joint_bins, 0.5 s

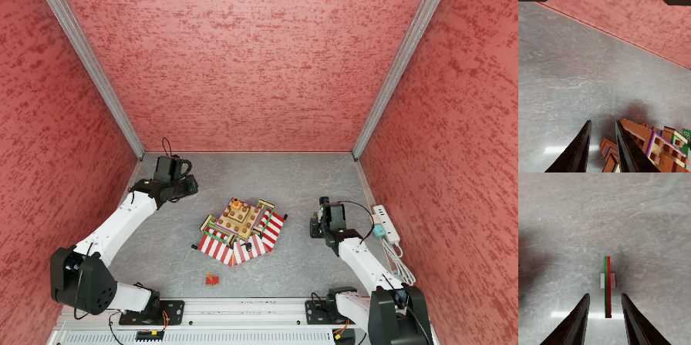R joints 5 65 31 -19 2 5, 287 -280 69, 60 3 -80, 1 -100 -3, 43. L joints -15 83 70 -37 0 -29, 382 203 194, 63 -16 -76, 14 -94 31, 32. Camera -122 -36 893, 63 -1 -77, -1 -100 1

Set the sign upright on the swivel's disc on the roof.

128 146 126 149 128 127 117 128 128 128 128 128 128 89
